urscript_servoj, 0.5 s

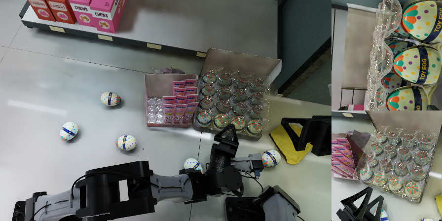R joints -48 54 73 -91 -45 -43, 180 -331 295, 68 31 -67, 16 -95 -28, 92. L joints -82 138 81 42 -56 66, 216 -228 92, 89 -43 -14, -22 -13 -97, 72. Camera 0 -4 785, 39 -4 -92, -2 -100 3
servoj([-0.8303, 0.9355, 1.2674, -1.5801, -0.7878, -0.7433]) # right
rq_move(0) # right
servoj([-1.4299, 2.4030, 1.4129, 0.7334, -0.9720, 1.1492]) # left
rq_move(56) # left

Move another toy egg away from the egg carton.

servoj([-1.4348, 2.3724, 1.3917, 0.7448, -0.9528, 1.1331]) # left
